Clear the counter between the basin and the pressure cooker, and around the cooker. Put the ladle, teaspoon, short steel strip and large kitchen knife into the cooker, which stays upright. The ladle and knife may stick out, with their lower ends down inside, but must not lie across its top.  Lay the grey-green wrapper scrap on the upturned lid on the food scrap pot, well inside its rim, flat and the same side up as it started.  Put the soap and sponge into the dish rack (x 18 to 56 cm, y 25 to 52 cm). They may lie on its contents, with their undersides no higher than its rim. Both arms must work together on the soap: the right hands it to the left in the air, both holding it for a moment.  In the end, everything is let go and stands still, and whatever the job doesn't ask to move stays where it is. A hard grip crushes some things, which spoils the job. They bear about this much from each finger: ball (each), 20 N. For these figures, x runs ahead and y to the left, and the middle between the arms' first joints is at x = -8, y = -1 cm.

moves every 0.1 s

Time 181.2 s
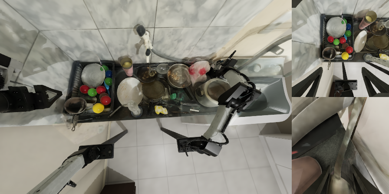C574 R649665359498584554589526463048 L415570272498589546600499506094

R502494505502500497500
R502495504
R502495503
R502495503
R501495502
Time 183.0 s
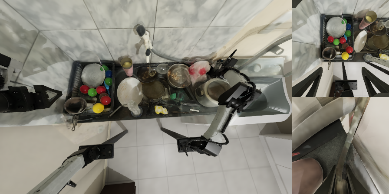C574 R649663360500583556590525464021 L415570272498589546600499506094

R501498499
hold
hold
hold
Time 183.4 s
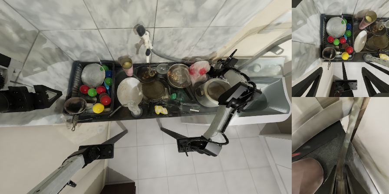C574 R649663360500583556590525464020 L415570272498589546600499506094

R501500499500500500481
R501501499500500500481
R501501498500500500482
R501501498500500500482
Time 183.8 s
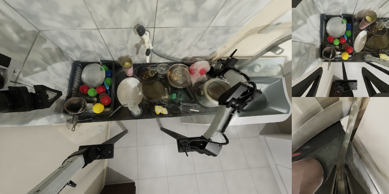C574 R649663360500583556590525464019 L415570272498589546600499506094

R501501498500500500482
hold
hold
hold
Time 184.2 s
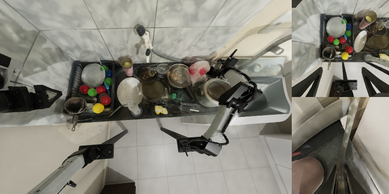C574 R649663360500583555590525464018 L415570272498589546600499506094

hold
hold
hold
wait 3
R500499500500498500490
